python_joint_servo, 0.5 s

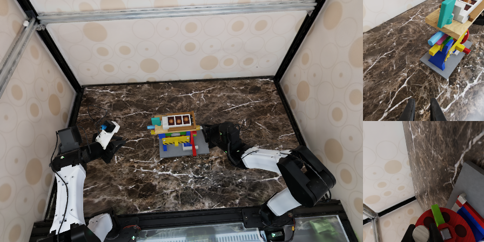R joints 32 90 34 31 2 104, 368 -89 113, 79 44 -43, -48 1 -88, 15. L joints 16 62 47 -40 50 48, 278 252 201, 57 -63 -53, -74 -67 0, 19. Camera -113 46 927, 54 -4 -84, -7 -100 0
right.servo_j([0.552, 1.569, 0.597, 0.534, 0.038, 1.823])
right.gripper.move(0.015)
left.servo_j([0.278, 1.083, 0.826, -0.704, 0.873, 0.832])
left.gripper.move(0.019)

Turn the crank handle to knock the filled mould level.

right.servo_j([0.543, 1.583, 0.610, 0.515, 0.025, 1.828])
right.gripper.move(0.013)
